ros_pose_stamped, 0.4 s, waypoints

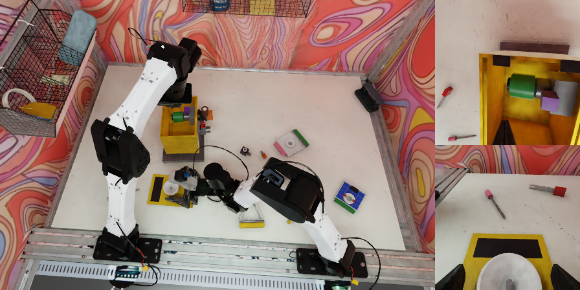R 193 198 35, 2 97 -24, 100 -2 2, 78. L 415 202 184, 19 23 -95, 15 -97 -21, 0. Camera -87 24 853, 48 3 -88, 6 -100 0
right_pose: {position: {x: 0.1927, y: 0.1979, z: 0.0348}, orientation: {x: -0.556, y: -0.557, z: -0.446, w: 0.427}}
right_gripper: {position: 0.0776}
left_pose: {position: {x: 0.4148, y: 0.2022, z: 0.1844}, orientation: {x: -0.987, y: -0.063, z: -0.101, w: 0.111}}
left_gripper: {position: 0.0000}

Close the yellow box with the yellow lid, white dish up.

right_pose: {position: {x: 0.1931, y: 0.1965, z: 0.0285}, orientation: {x: -0.568, y: -0.555, z: -0.432, w: 0.427}}
right_gripper: {position: 0.0779}
left_pose: {position: {x: 0.4148, y: 0.2022, z: 0.1848}, orientation: {x: -0.987, y: -0.063, z: -0.101, w: 0.111}}
